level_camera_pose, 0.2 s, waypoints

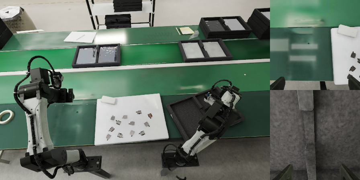R 466 881 404, 2 100 2, 94 -2 33, 73. L -389 648 408, -3 89 45, 100 1 4, 94. Camera 958, -2 82 57, 100 3 0
R617720351502600502594498533073 L403662352497589545600501504094

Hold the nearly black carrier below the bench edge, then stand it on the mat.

R616722349499600499594501534072
